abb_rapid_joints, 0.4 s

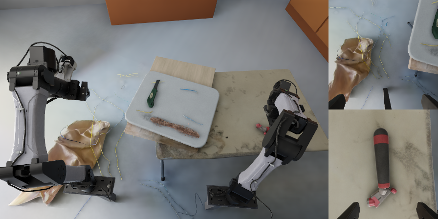R joints -24 110 82 -48 25 58, 346 -533 87, 3 -45 -89, -100 -9 1, 69. L joints 11 77 99 -84 8 10, 278 346 312, 46 -3 -89, -2 -100 3, 92. Camera -130 -11 907, 52 2 -85, 7 -100 2
T_ROB_R: MoveAbsJ [-23.5,109.6,81.6,-47.6,24.7,57.8], vmax, fine, tool0;
T_ROB_R: g_MoveTo 69.4;
T_ROB_L: MoveAbsJ [11.3,77.2,98.6,-84.2,7.8,10.2], vmax, fine, tool0;
T_ROB_L: g_MoveTo 92.0;

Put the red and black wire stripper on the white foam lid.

T_ROB_R: MoveAbsJ [-28.1,121.4,76.1,-27.8,23.3,51.6], vmax, fine, tool0;
T_ROB_R: g_MoveTo 70.4;
